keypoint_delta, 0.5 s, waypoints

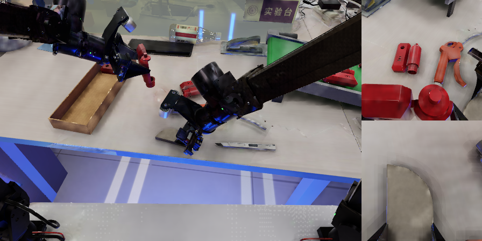R -6 476 393, -54 81 22, 36 -1 93, 39. L -104 329 511, 79 52 31, 37 0 -93, 68. Camera 491, -2 73 69, 100 2 0

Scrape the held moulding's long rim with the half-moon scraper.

R503475501514500535487502463 L500500500485500537515500462
